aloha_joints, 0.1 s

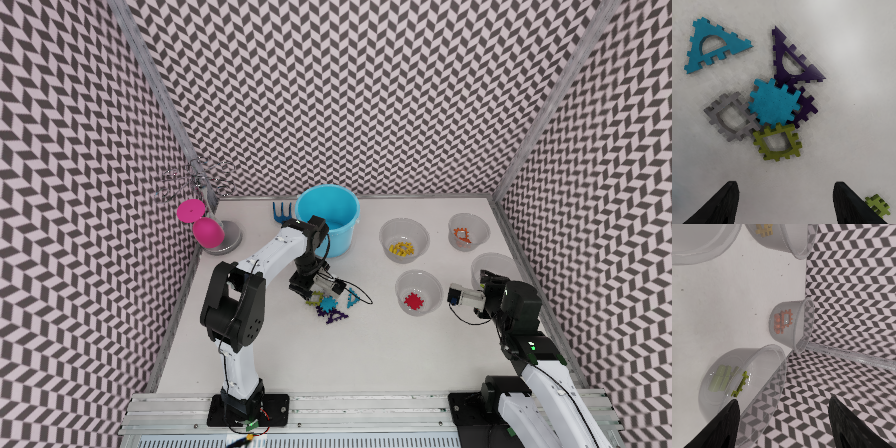R joints -2 37 22 -13 3 -89, 276 -319 157, 87 -8 -48, 48 -3 87, 64. L joints -24 108 84 -70 7 95, 297 150 88, -12 -8 -99, -87 49 7, 68. Camera -103 74 892, 63 1 -78, 0 -100 -1
[-0.416, 1.877, 1.467, -1.220, 0.114, 1.658, 0.73, -0.027, 0.650, 0.376, -0.221, 0.057, -1.550, 0.68]

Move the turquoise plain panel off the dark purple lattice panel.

[-0.495, 1.978, 1.516, -1.214, 0.094, 1.923, 0.74, -0.031, 0.639, 0.372, -0.217, 0.057, -1.550, 0.68]
